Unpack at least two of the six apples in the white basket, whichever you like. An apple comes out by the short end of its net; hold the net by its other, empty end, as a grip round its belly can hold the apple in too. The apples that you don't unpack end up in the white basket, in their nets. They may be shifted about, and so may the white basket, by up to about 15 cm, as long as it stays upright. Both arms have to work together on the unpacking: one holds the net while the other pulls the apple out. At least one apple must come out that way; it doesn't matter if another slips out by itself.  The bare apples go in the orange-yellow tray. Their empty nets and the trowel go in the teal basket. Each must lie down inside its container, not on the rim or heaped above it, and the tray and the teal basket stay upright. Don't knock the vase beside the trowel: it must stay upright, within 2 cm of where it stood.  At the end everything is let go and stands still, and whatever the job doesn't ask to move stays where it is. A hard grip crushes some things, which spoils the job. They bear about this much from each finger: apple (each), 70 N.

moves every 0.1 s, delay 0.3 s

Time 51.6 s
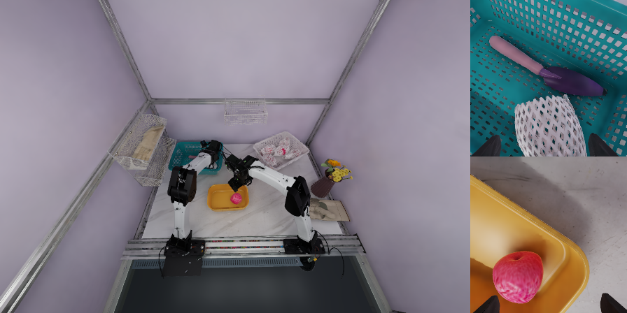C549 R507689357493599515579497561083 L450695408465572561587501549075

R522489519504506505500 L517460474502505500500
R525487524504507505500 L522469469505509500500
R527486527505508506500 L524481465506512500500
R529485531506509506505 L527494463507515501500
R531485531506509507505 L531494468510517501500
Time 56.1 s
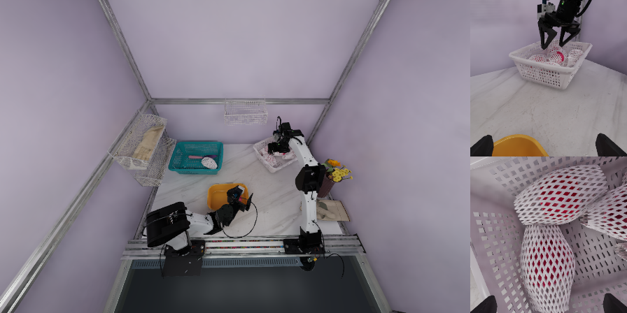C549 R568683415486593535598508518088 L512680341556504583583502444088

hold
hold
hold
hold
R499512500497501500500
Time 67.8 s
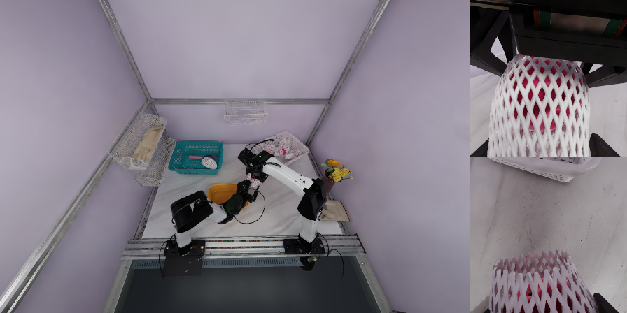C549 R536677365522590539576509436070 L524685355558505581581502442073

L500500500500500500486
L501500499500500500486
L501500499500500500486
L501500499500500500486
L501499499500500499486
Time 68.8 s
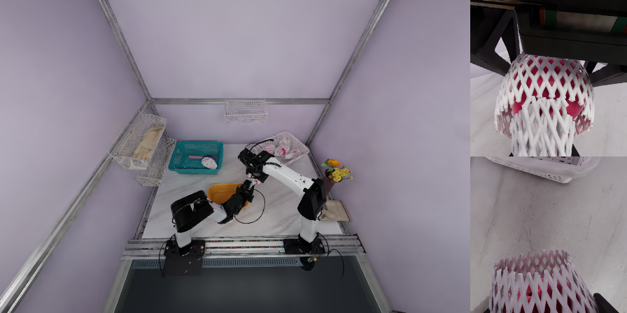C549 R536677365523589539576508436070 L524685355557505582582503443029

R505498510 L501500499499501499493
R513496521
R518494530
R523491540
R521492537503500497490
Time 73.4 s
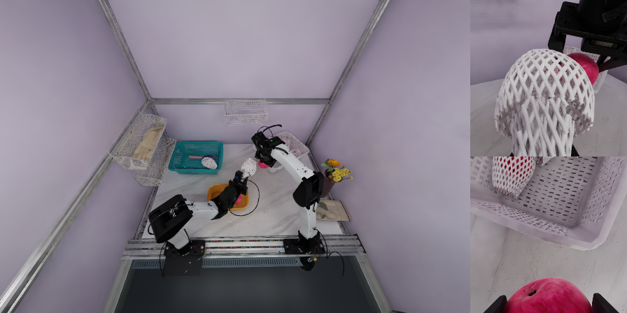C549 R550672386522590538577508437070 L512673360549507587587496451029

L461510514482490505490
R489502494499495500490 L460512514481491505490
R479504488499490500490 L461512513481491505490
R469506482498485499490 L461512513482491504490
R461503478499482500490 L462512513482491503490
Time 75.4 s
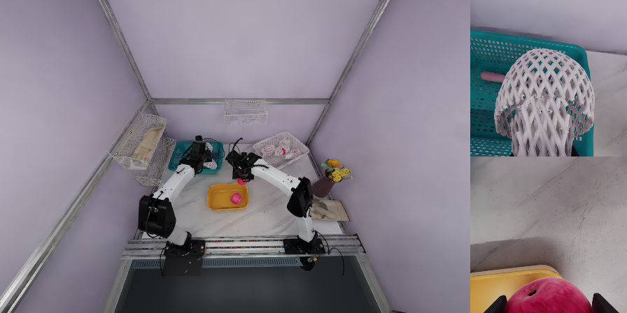C549 R512680365503593538600499497070 L451665393500559581599491507029

R458507475496479499490 L463521512482490501490
R458507474496479499490 L464523512482490501490
R459508473496479498490 L464526510482490500490
R461512473496480498490 L467535508482490500490
R464517473495481498490 L469542506483491500490
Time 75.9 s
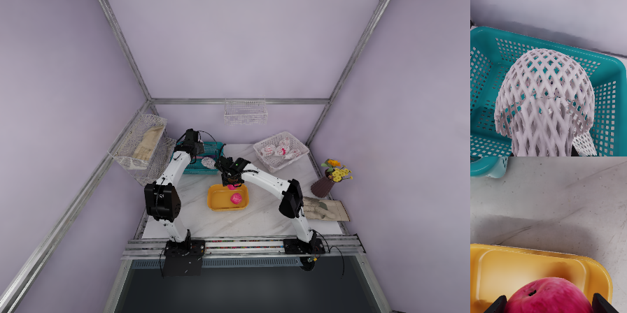C549 R495683359495593535598498520070 L438665402489568572598494520029

R472527476495484497490 L476551501485493500490
R477534479496488498490 L482555498488494500490
R483538485497492499490 L488556496491496500490
R486540488497495500490 L491556497493497500490
R487531491498496501490 L493547499495497500490
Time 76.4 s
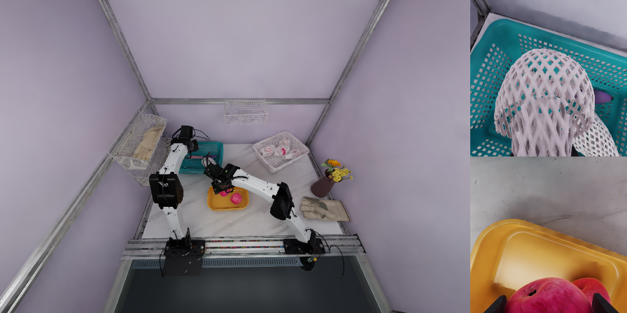C549 R483689352490595531591496540070 L426673408483577562596498529029

R487526493499497502490 L493540501496497500490
R487522493499497502490 L494536501497498500490
R489521492499497501490 L493536499496498500490
R489519492498497501490 L493537497495498500490
R491516491498497501490 L494531497495498500490
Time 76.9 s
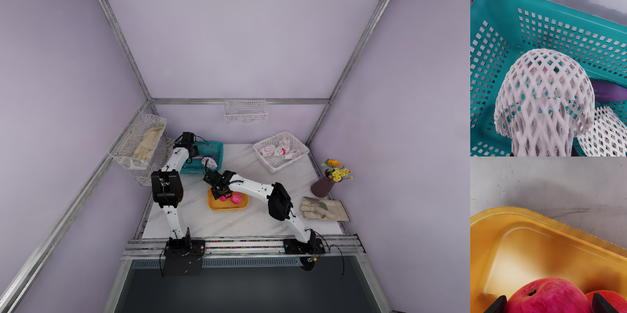C549 R481701350491595529590495544070 L425685408482579559595499531029

R492515492498497500490 L496529496495498500490
R493515491498497500490 L496528496495498500490
R493515491498497500490 L496531494494498500490
R493517491498497500490 L496533494494498500490
R494517491498497500490 L496533493494498500490
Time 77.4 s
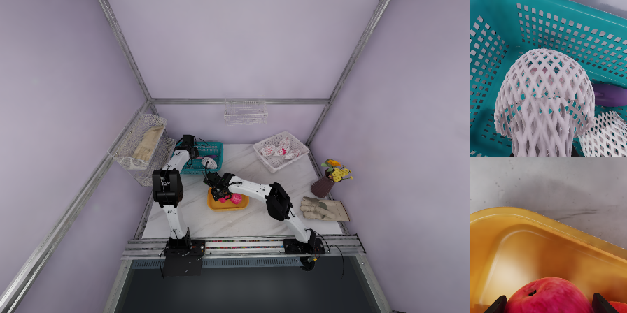C549 R480704350490595529590496544070 L424689409482578560595498531029

R493514491498498500490 L496531493494498500490
R493512491498498500490 L496527494494498500490
R493509491498498500490 L496524494494498500490
R494508491498498500490 L496523493494498500490
R494508491498498500490 L496523493494498500490
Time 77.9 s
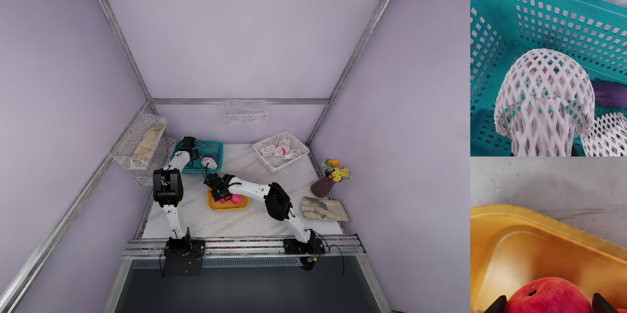C549 R480707350490595529590496544070 L424693409482578560595498531029

R494508491498498500490 L496523493494498500490
R495508491498498500490 L496521493494498500490
R497506494498499500516 L497514494496499500540
R499503498499499500516 L498505496498499500540
R500503499499500500511 L499501498499499500535
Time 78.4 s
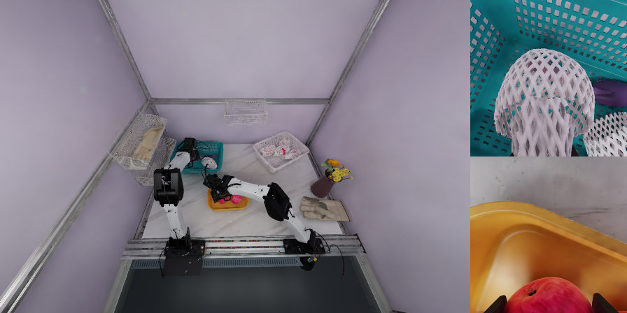C549 R479708349490595529589496545070 L424696408482579558595499531029

R502503499 L499499499500499500513
R502502499 L499499499500499500507
R503503499
R502502499
R502502499
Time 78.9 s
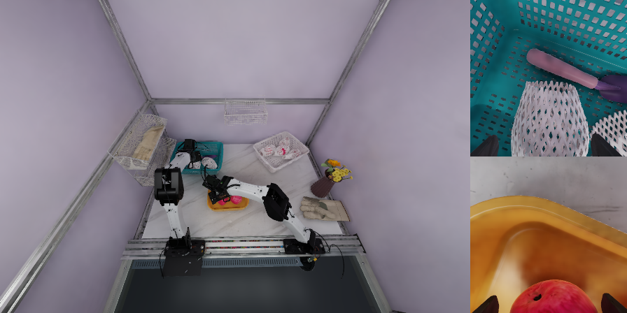C549 R478709348488595528589497546085 L423699407482581556595499532079

hold
hold
hold
hold
R502485498 L502486497
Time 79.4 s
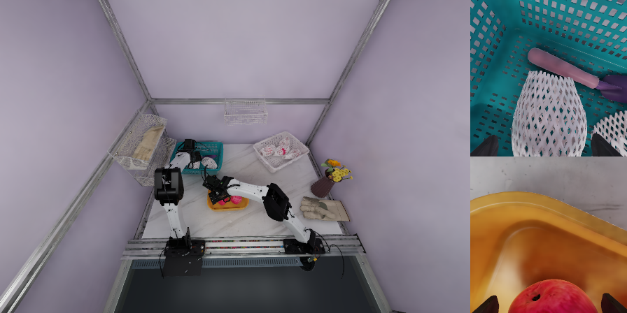C549 R478709348489595528589497546085 L423699407481581556594499533080

R504469496 L503474493
R507448495 L506456486
R508429494 L509437483
R520427494 L511431477505501501500
R533430493 L513439472504501501500
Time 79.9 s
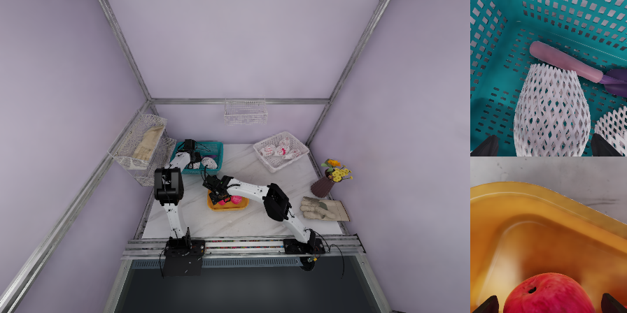C549 R479708347491596526589496546085 L423699404481583553594501533080

R543440494 L515455467
R545452496 L514468466
R533469500 L510482474
R529475503 L508486476
R525478503 L508487479
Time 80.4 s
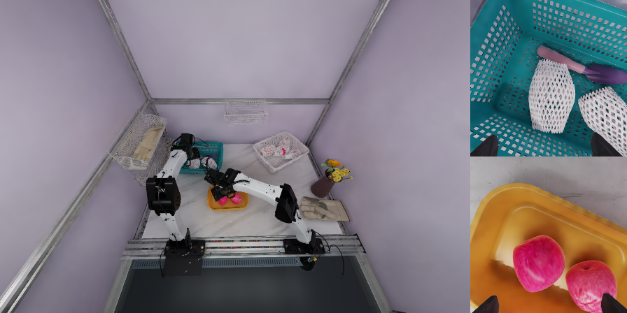C549 R486688344490596527588496546085 L426678396480580556594500533080

R526476501 L508486480
R520474503502499503500 L508486484
R517473503502499504500 L506489490
R516477502502499504500 L505493494
R517480501501500503500 L505496496
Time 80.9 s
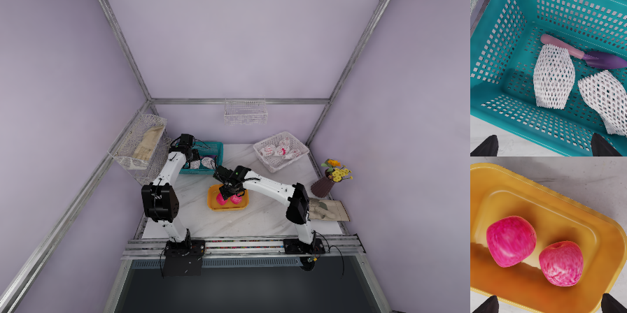C549 R497684344493596525589495546085 L428673388480581555594501534080

R515480502502500503500 L505495497
R513478503502500503500 L505495498
R513479502502500503500 L505494498
R514480502502500503500 L504494498
R513481502502500503500 L502495499
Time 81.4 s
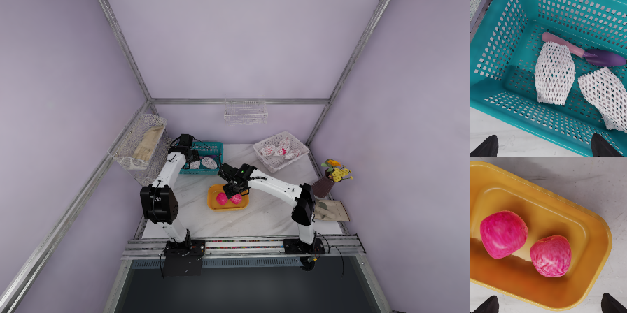C549 R501681344492596525588495546085 L428673387480581554594501534080

R510482502502500503500 L500497499
R507483502502500503500
R506484502502500503500
R506484502502500503500
R506484502502500503500
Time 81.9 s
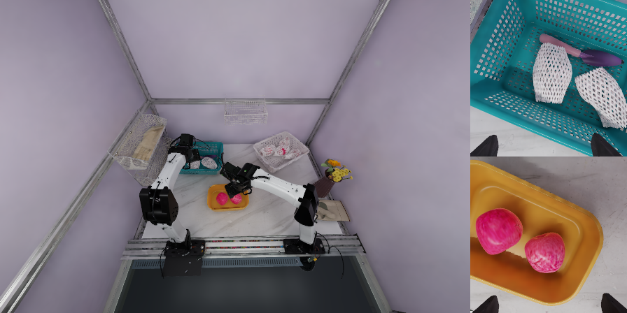C549 R503679344492596526588495546085 L429671386480581556594500533080

R505486502502500503500
R503490501
R501497500
hold
R500503500
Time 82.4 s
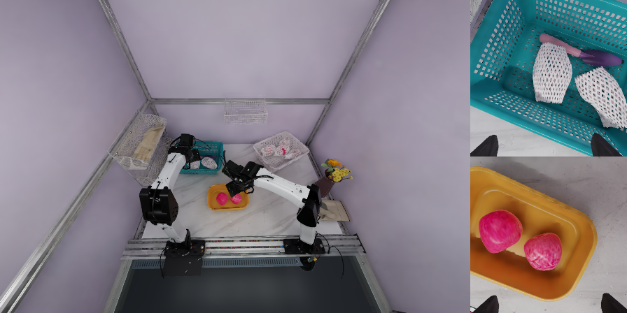C549 R505676344489596527589497546085 L429671386480581556594500533080

R500503500
R499502500
hold
hold
hold
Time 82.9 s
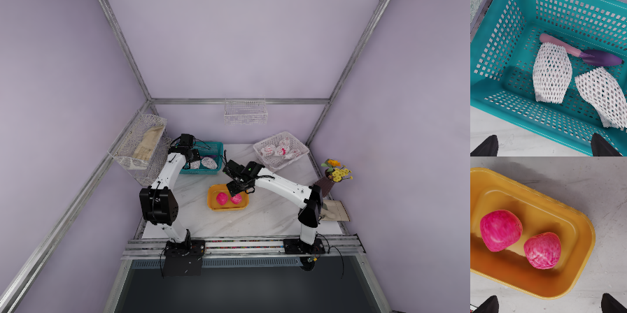C549 R505675344489596527589497546085 L429671386480581556594500533080

hold
hold
hold
hold
hold
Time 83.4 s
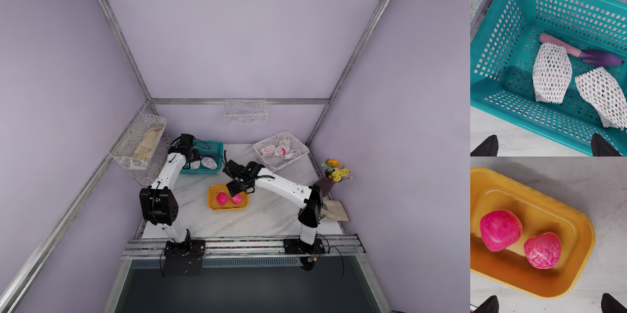C549 R505675344489596527588497546085 L429671386480581556594500533080

hold
hold
hold
hold
hold
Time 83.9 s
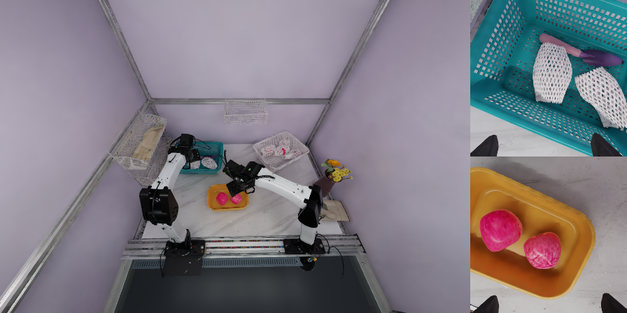C549 R505675344489596527589497546085 L429671386480581556594500533080

done
